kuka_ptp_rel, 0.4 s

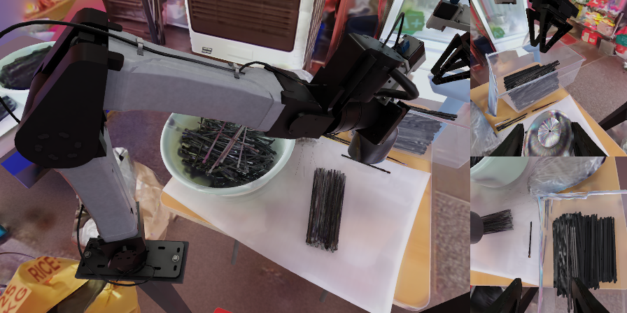R joints 17 100 97 -72 -30 -43, 333 -214 221, 8 54 -84, 90 -40 -18, 51. L joints -71 95 70 1 -15 -8, 203 -67 239, 53 -75 -40, -81 -58 1, 50. Camera -185 172 574, 63 5 -78, 5 -100 -3

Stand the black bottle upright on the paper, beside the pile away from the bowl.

R: GRIP(50.3)
L: PTP_REL {A1 -6.52, A2 4.97, A3 -2.59, A4 6.53, A5 -5.58, A6 -3.03}
L: GRIP(7.6)
